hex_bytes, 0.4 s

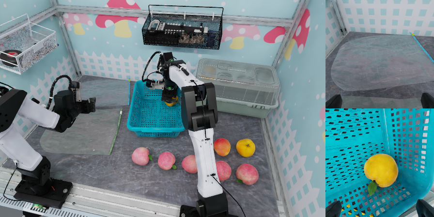R 38 616 764, 1 88 48, 16 -48 86, 92. L -378 625 724, 4 31 95, 100 1 -4, 94. Camera 744, 0 69 73, 100 0 0

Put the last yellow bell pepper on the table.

8027FD81A7F58027FD008800800800800800800000
